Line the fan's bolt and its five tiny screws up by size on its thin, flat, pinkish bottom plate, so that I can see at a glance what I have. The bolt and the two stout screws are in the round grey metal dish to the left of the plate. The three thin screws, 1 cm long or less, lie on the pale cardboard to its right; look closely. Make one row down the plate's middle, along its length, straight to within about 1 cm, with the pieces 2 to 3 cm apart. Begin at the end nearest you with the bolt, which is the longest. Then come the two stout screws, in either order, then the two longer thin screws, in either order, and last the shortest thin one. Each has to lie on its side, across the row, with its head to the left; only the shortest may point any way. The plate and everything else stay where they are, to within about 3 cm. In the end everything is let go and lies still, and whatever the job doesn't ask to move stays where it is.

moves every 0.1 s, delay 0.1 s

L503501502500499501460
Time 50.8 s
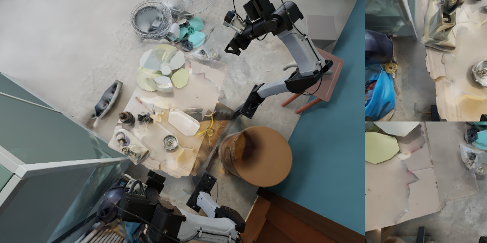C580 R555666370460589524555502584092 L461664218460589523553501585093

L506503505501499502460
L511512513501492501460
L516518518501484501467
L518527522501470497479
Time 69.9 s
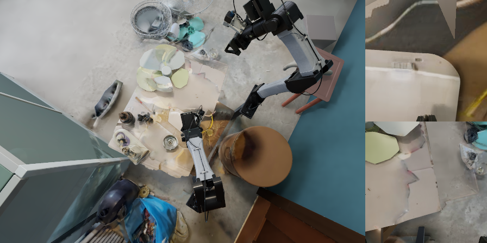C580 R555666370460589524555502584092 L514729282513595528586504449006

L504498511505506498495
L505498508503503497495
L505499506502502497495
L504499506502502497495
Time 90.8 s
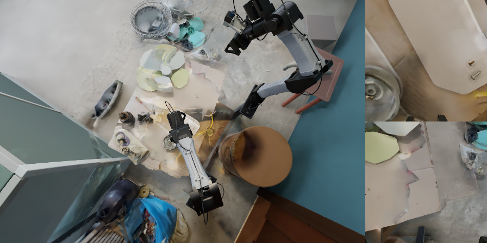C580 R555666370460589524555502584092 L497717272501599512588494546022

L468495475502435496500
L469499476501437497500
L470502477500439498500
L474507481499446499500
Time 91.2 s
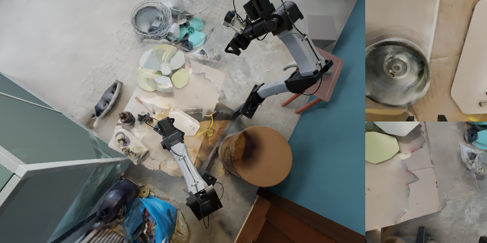C580 R555666370460589524555502584092 L488718265500599511545490589022

L478513484498451499500
L484518489498462500500
L488523491498471500500
L492520492497482501500
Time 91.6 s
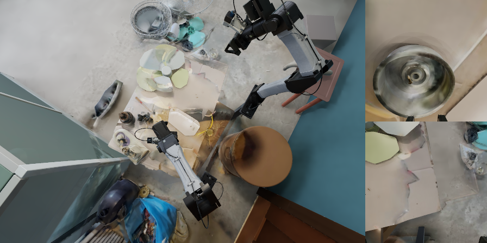C580 R555666370460589524555502584092 L484722262498599510503490599022

L492514492497488502500
L492507493498492503500
L492504493498495503500
L492502493498496503500
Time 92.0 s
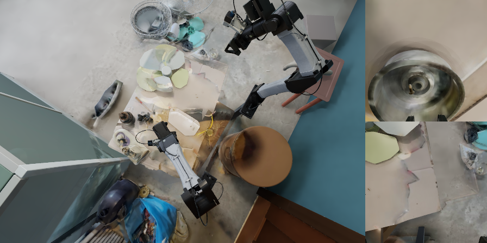C580 R555666370460589524555502584092 L484727262499600510493490599022

L492501494498496503500
L492501494498496503500
L492501494498496503500
L492501494498497503500
L492501494498497503500
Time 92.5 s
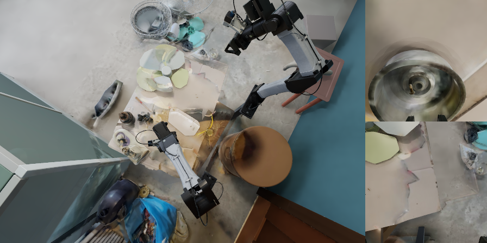C580 R555666370460589524555502584092 L483727262499600509493491599022

L493501494498497503500
L494501495498497502500
L494501495499498502500
L495501495499498502500
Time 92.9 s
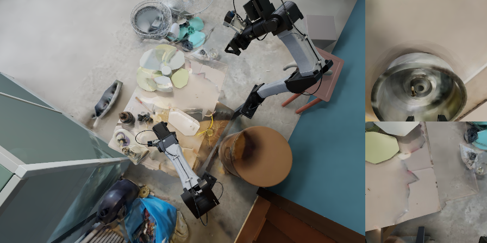C580 R555666370460589524555502584092 L483727261498600509492491599022

L495501495499498502500
L495501496499498502500
L495500496499498502500
L495500496499498502500
L495500496499498502500
L495500496499498502500
L495500496499498502500
L496500497
L497500498
L498500499
hold
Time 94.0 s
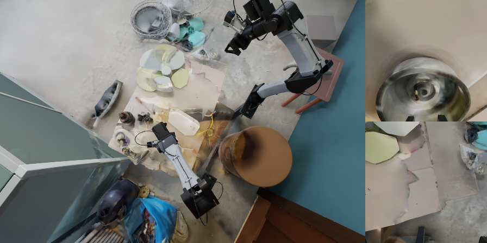C580 R555666370460589524555502584092 L482727261497600508490492599022

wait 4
L500504500499497499500
L500509500498494498500
L501514499497495498500
L502516498496497497500
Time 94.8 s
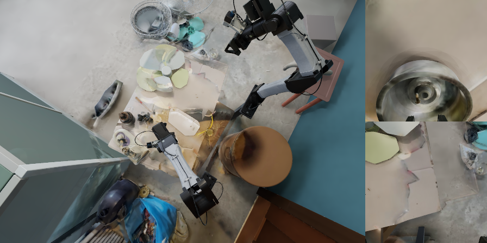C580 R555666370460589524555502584092 L481728260497600507487493599022

L503516496495498497500
L503516496495499496500
L503517496494500496500
L503517496494500496500
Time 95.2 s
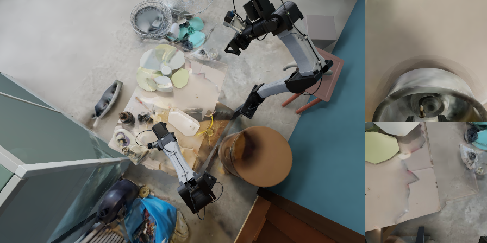C580 R555666370460589524555502584092 L482733259499600502485498599022

L503516496495500496500
L504517495494500496500
L504517495494500496500
L504517495495500496500
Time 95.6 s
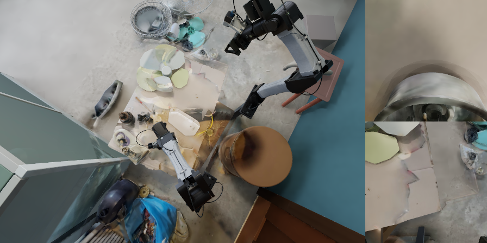C580 R555666370460589524555502584092 L482735259501600500485500599022

L504517495495500497500
L504517495495500497500
L504517495495500496500
L504517495495500496500
L504517495495500497500
L504517495495500497500
L504517495495500496479
L504517495495500496479
